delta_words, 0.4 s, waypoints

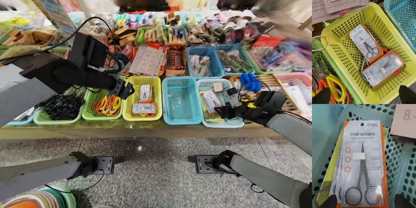R 380 488 236, -16 76 62, 93 -8 35, 75. L -145 340 266, 30 84 45, 84 0 -55, 92. Camera 575, -1 89 46, 100 1 0

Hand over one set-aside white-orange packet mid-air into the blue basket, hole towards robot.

R left 1 down 10 near 2 tipnear 1 close 1
